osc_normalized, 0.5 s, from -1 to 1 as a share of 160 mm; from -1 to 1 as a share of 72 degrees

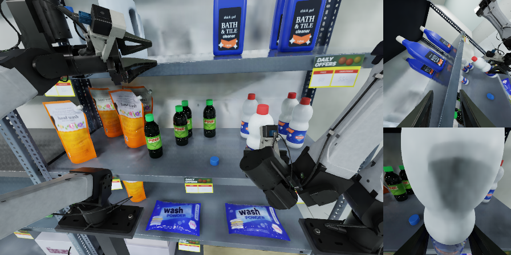R 183 -126 121, 100 1 -7, 1 -100 1, 63. L 140 156 408, 44 -90 2, -53 -27 -80, 47. Camera -255 11 420, 89 13 -45, 12 -99 -5

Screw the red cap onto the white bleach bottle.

[0.225, -0.193, -0.016, 0.011, -0.009, -0.159, 0.49, 0.064, 0.259, 0.150, -0.187, 0.111, 0.177, -0.04]
